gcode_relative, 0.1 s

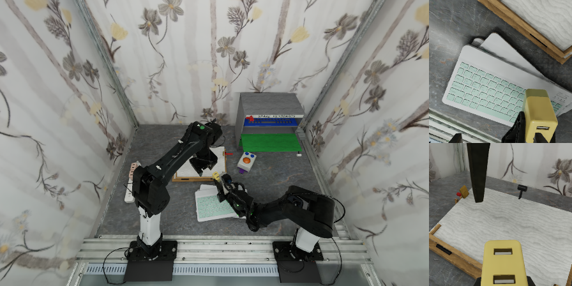R 271 31 134, 83 54 -15, 55 -83 3, 27. L 282 92 195, -5 -4 -100, 59 -80 1, 50. Camera -107 61 878, 63 -1 -78, 0 -100 2

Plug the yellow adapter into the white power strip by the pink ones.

T1 G91 G1 X-2.9 Y4.3 Z-1.9 A0.0 B0.0 C0.6 S21.7
